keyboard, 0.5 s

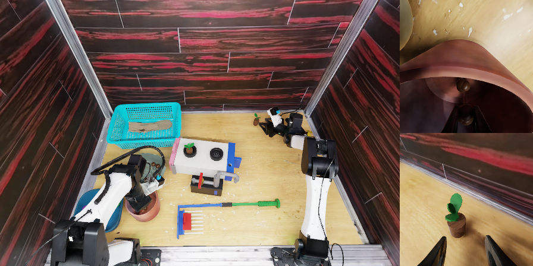R 336 838 749, -56 33 76, 80 -1 60, 45. L -238 816 297, -1 100 -3, 68 -1 -73, 19. Camera 882, -1 78 63, 100 1 0

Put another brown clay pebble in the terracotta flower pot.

R> a14 f7 w15 L> f3 s1 k1 z11
